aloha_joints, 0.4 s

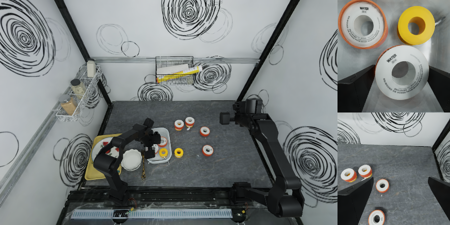R joints 1 70 75 -45 -1 -1, 351 -293 308, 77 4 -64, 5 -100 0, 85. L joints -20 100 60 -45 13 61, 283 158 46, 1 -25 -97, -99 -13 2, 68. Camera -123 58 896, 64 -1 -77, -1 -100 0
[-0.353, 1.743, 1.056, -0.781, 0.231, 1.070, 0.79, 0.025, 1.217, 1.312, -0.786, -0.020, -0.017, 0.99]

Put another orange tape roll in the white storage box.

[-0.350, 1.752, 1.032, -0.747, 0.240, 1.074, 0.94, 0.025, 1.217, 1.312, -0.786, -0.020, -0.017, 0.99]
